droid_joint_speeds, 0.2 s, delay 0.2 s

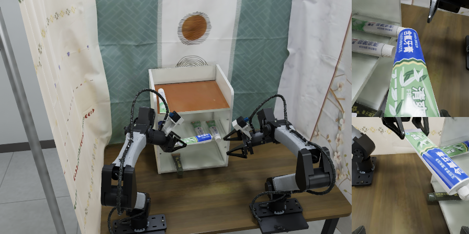R joints 4 48 39 -47 -69 -56, 157 -102 226, 13 95 -29, 99 -13 3, 87. L joints -18 50 49 -42 47 32, 184 83 248, 25 -85 -47, -95 -30 5, 49. Camera -862 248 1061, 83 -12 -55, -15 -99 -1

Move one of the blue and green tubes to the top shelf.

[0.06, -0.01, -0.01, 0.05, -0.02, 0.02, 0.06, 0.12, 0.00, -0.04, -0.21, 0.19, 0.34, 0.92]
